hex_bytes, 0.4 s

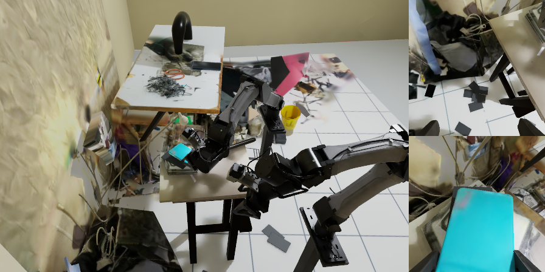R -59 810 798, -66 60 44, 55 -1 84, 72. L 106 706 515, -66 72 20, 28 -1 96, 79. Camera 882, 0 66 75, 100 0 0

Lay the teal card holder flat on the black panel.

8167D686F7EF80181E69C8008008008008008001FE
